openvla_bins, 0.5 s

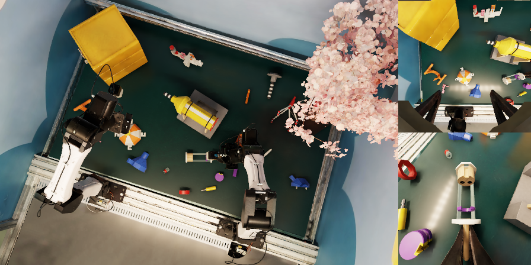R 71 104 1372, -70 9 71, 0 -99 13, 10. L -282 -63 1124, 12 -26 96, 95 30 -4, 91. Camera 1404, 0 -13 -99

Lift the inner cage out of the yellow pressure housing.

129 129 132 129 129 128 0 128 128 128 128 128 128 255
